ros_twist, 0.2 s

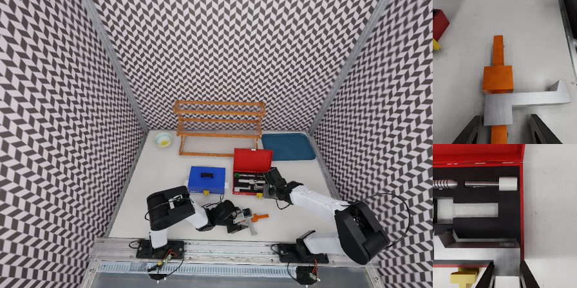R 266 -206 52, 45 -2 -89, -4 -100 0, 26. L 129 -69 14, 13 -79 -61, -99 -15 -2, 54. Camera -139 46 908, 64 3 -77, 3 -100 -1

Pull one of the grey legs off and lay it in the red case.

right_twist: {linear: {x: -0.001, y: 0.002, z: 0.000}, angular: {x: 0.01, y: 0.01, z: 0.01}}
right_gripper: {position: 0.014}
left_twist: {linear: {x: -0.002, y: 0.002, z: 0.001}, angular: {x: 0.00, y: 0.01, z: -0.01}}
left_gripper: {position: 0.054}
